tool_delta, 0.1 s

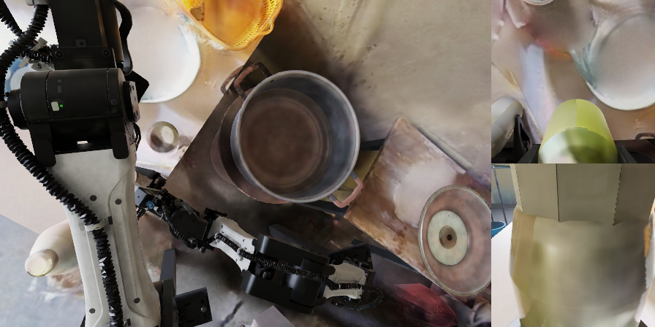R -123 662 -9, -83 3 56, 56 -1 83, 61. L -103 489 119, -15 95 26, 52 -15 84, 53. Camera 714, 24 97 3, 97 -24 0

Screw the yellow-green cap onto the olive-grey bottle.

R501501499499500501459 L470431448510503453459
